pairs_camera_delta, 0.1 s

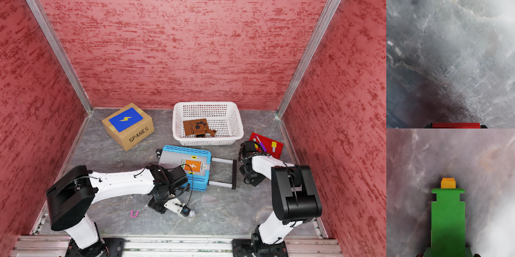R 275 229 938, 26 46 85, 56 64 -52, 33. L -117 316 828, -1 64 77, -48 68 -56, 32. Camera 882, 1 -64 -77

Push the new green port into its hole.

R: position x=+0 y=-22 z=-27 rotation rx=+0.3 ry=-3.8 rz=-3.0 grip=-12 | L: position x=+7 y=-28 z=-8 rotation rx=+5.9 ry=+5.7 rz=-3.9 grip=-7
